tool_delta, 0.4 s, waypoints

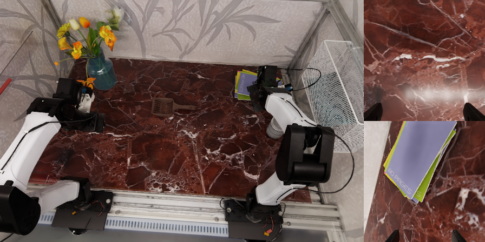R 321 716 567, 20 77 61, 31 54 -78, 56. L -314 698 415, 3 93 37, 100 -1 -6, 89. Camera 860, 2 85 53, 100 -2 0

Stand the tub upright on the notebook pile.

R516540466499509454514 L500501500500499500501
